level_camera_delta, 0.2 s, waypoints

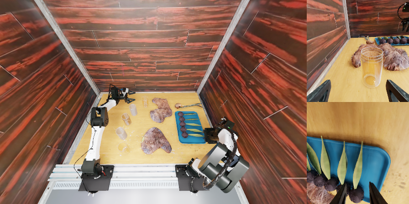R 377 717 260, -9 93 35, 1 35 -94, 35. L -194 677 636, 100 3 9, 9 8 -99, 83. Camera 797, -1 77 64, 100 1 0

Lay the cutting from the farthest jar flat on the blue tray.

R487451484496498502542 L500500500500500500501
